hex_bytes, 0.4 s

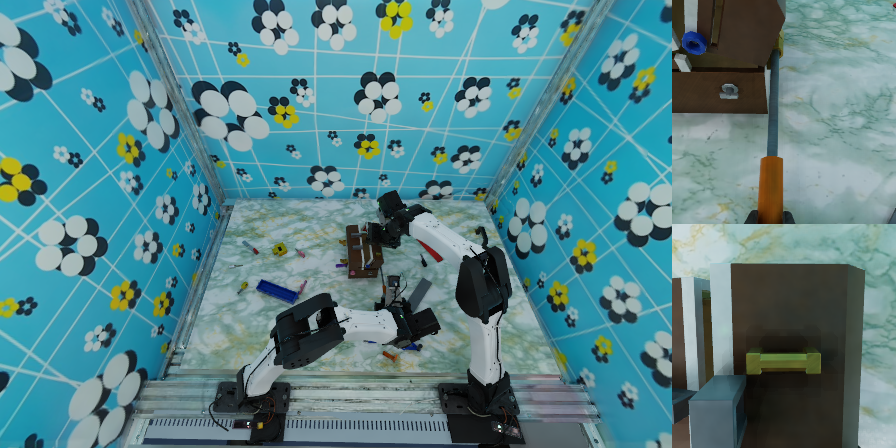R 126 770 565, -33 89 31, 94 33 4, 51. L 151 814 382, -4 54 84, 100 1 4, 12. Camera 883, -1 77 64, 100 1 0

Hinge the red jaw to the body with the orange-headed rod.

800800800800800800E1484680186D801808802FFF
